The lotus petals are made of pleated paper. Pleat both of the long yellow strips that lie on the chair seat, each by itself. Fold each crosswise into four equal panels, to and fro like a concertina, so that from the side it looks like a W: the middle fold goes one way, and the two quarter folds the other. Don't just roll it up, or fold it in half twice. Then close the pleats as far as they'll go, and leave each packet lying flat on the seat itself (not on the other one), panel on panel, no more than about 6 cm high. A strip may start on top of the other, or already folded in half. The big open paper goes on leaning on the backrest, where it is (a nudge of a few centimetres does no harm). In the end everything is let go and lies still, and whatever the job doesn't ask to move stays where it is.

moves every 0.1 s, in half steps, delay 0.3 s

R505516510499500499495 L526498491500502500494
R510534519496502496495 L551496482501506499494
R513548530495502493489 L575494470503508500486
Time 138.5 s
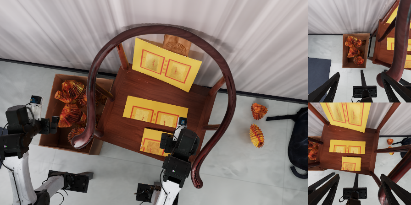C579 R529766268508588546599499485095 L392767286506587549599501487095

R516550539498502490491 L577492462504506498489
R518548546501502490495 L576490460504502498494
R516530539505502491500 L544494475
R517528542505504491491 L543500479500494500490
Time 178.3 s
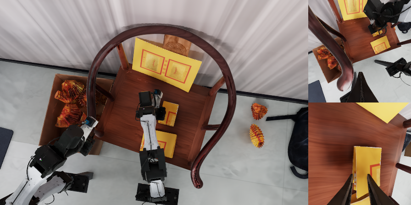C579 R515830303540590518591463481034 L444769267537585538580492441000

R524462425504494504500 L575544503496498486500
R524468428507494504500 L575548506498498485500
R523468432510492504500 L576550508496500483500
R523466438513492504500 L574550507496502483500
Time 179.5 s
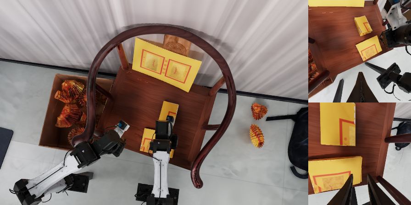C579 R527822267531593519594473479034 L472799265548584526576475440000

R504528504516490501500 L569560500496508478500
R504514514515490498500 L565562502496508478500
R503496521517492496500 L560558502496508478500
R503480527518492495500 L551550503496508480500
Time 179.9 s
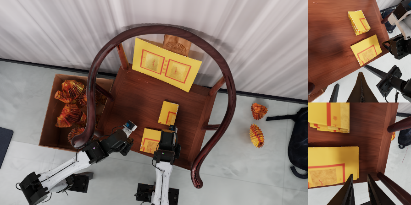C579 R529829259527594519595477480034 L480812265553582521573469439000

R503480524515494495500 L544540502498508482500
R502480518514494496500 L538528502499506483500
R504482517512496495500 L531524501498506485500
R502484515511496497500 L526520501498504487500
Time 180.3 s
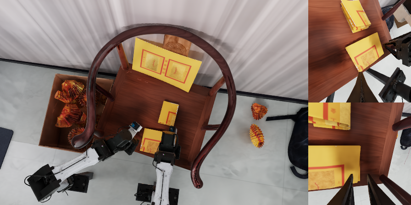C579 R529831260526594520596477481034 L486823265558580517569463438000

R502490510508498497500 L521518500499504489500
R502496504 L518518498498504490500
L515518498497504492500
L515518498497504492500
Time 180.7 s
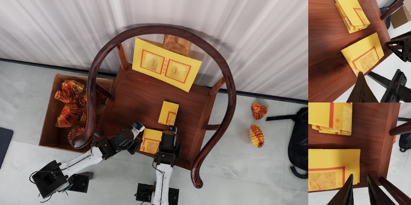C579 R529828262527593526596477482034 L489827266562577516566460437000

L514518496498504493500
L511514497497504495500
L510510498
L508504497
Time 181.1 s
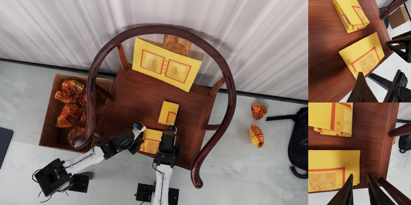C579 R529828262527592527596477482034 L490829265564576515565458436000

L508502497
L507502498
L505502497
L505504497
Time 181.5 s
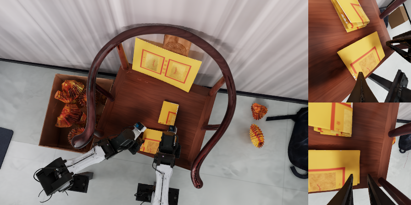C579 R529828262527592527596477482034 L490830265564576514564457436000

L504502498
L501502499
hold
hold
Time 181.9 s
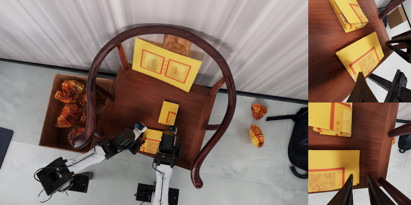C579 R529828262528592527595477482034 L491830265565575513563456436000

hold
R498518496 L504520498
R497534495 L508534497
R497536495 L510538495
R500532503 L507532498
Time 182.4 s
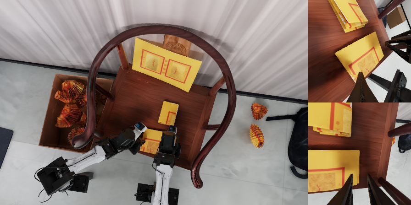C579 R529829262528592527595477481034 L492831265566574513563456436000

R501526511 L510518501
R501528511 L510512504505498497500
R500526508 L509512502
R500522508 L506512503
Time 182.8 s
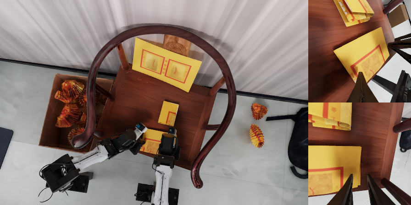C579 R529834260528592526595477482034 L492837264565575511563455437000

R500520508 L504512504
R499520507 L502512504
R499518504499500501494 L500508503
R500516503499500501494 L500504503
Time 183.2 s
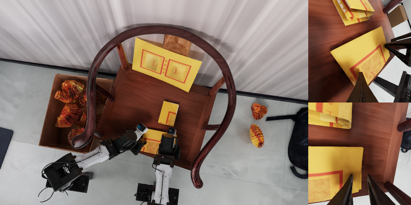C579 R529837260528592527595477481034 L493839264566575512563455437000

R499514501497500500490 L500504503
R497516497496500502493 L500504503
R497516497496500502489 L499504501
R497516495496500502492 L499504501
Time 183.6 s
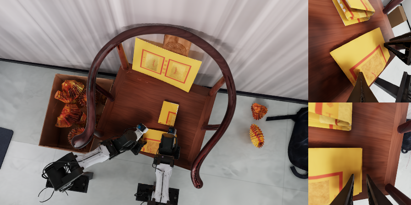C579 R529838261528592528595477481025 L493840264566574512562455436000

R498514493496500502482 L499504501
R497512492494500500486 L499504501
R498510490494500500492 L496504502
R498510490494500500492 L496504502
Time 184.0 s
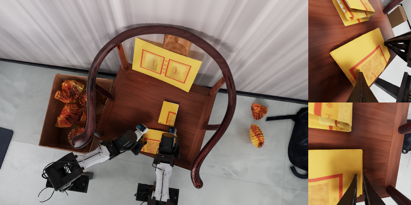C579 R529839262528592529595477481009 L493840264566574513563455436000

R498508490494500500492 L496502502
R498508490 L496504502
R498508490 L497502500
R498508490 L497502500
R498508490 L497502500
R498508490 L497502500
R498508490
R498508490494498500493
R498508490494498500493
R498508490
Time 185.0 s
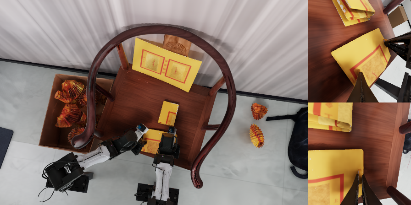C579 R529839262528592529595477480008 L493840265566574514563456436000

R498508490
R498508490
R498508490
R501478493494500500493 L497506500
R505448494 L499508499
R496420496495498503493 L499508499
R484402497 L499508499
R479408497 L499508499
R460416499499498513493 L499508499
R448422499501502520493 L499508499
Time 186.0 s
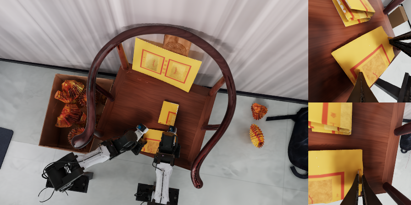C579 R529831263528592527595477481008 L493840265566574514563456436000

R448432499501502523493 L499508499
R432442501505504531493 L497506497
R425452503505504537493 L497506497
R431460502505504534493 L497506497
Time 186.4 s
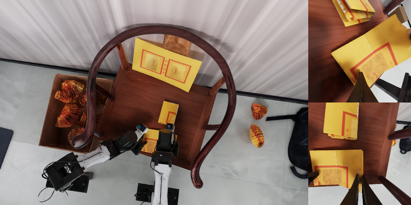C579 R523820264523593528597481483008 L493840265566574514563456436000

R435468504506504535493 L497506497
R441478503506504535493 L497506497
R444482503506504532493 L497506497
R449482503507502528493 L496506499
